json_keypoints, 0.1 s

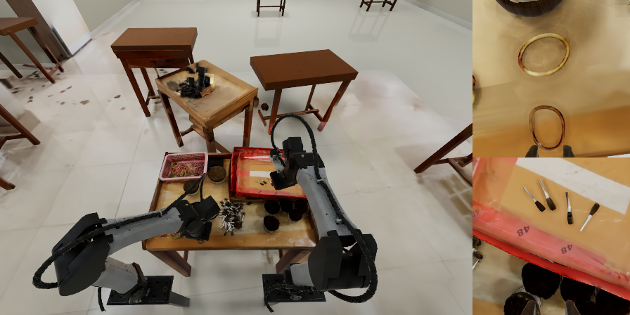R 321 -237 186, 34 12 -93, 31 -95 -1, 22. L 177 71 39, 11 -2 -99, -18 -98 0, 19. Camera -81 -69 816, 65 -1 -76, -1 -100 0
{"right": {"points": [280.2, -251.1, 297.8, 314.1, -217.0, 185.8, 327.1, -257.0, 185.5]}, "left": {"points": [164.1, 73.5, 158.6, 173.5, 51.6, 39.4, 180.5, 89.7, 39.2]}}

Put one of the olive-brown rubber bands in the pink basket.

{"right": {"points": [280.0, -251.0, 297.7, 313.8, -217.0, 185.7, 326.8, -257.1, 185.4]}, "left": {"points": [157.4, 72.3, 160.3, 169.1, 50.1, 41.3, 176.1, 88.9, 41.3]}}
